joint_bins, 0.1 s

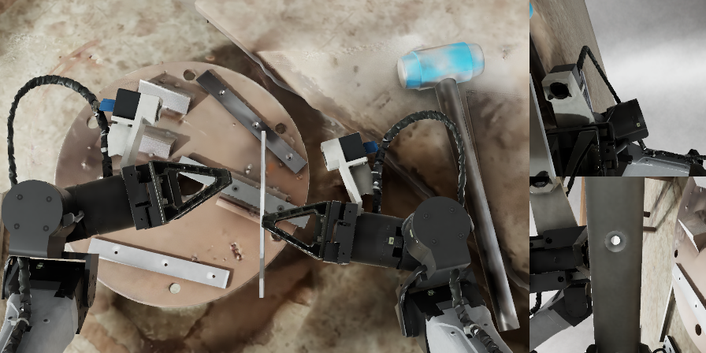R joints 13 81 26 52 -67 78, 265 -10 201, 17 99 -3, 14 -5 -99, 23. L joints -4 79 35 53 73 -85, 298 48 270, 22 -97 5, -25 -1 97, 76. Camera 87 0 1049, 27 0 -96, 0 -100 0

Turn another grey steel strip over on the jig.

128 129 128 130 128 129 0 124 131 128 131 125 129 209
